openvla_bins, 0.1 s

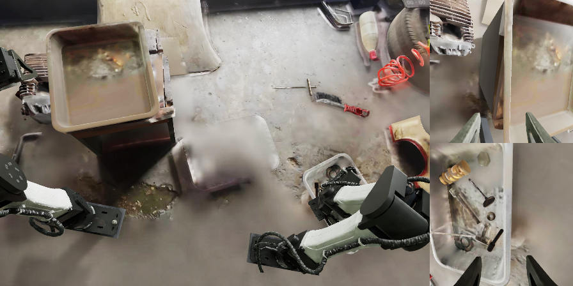R 387 226 939, 30 35 89, -87 48 11, 50. L -456 -157 637, 17 -8 98, 93 -30 -19, 51. Camera 1057, 10 -30 -95

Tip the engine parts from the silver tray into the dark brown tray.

130 134 137 127 127 127 135 132 129 137 127 128 128 137
